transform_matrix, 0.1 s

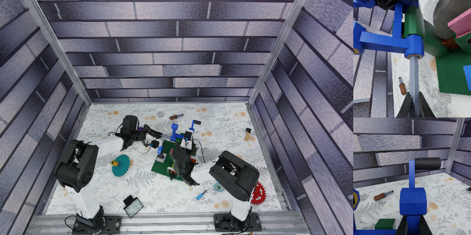R 356 -114 173, 95 -32 -4, -32 -95 -1, 14. L 395 45 127, 31 -85 -43, -55 21 -81, 12. Camera -115 -36 903, 63 -1 -78, -2 -100 0
right matrix: 0.040 -0.318 0.947 0.356 -0.021 -0.948 -0.317 -0.114 0.999 -0.007 -0.045 0.173; gripper: 0.014
left matrix: -0.772 -0.555 0.310 0.395 -0.489 0.207 -0.848 0.045 0.406 -0.806 -0.431 0.127; gripper: 0.012

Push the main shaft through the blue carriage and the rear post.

right matrix: 0.041 -0.317 0.947 0.356 -0.020 -0.948 -0.317 -0.114 0.999 -0.006 -0.045 0.173; gripper: 0.000
left matrix: -0.761 -0.564 0.321 0.395 -0.500 0.194 -0.844 0.043 0.414 -0.803 -0.429 0.125; gripper: 0.000
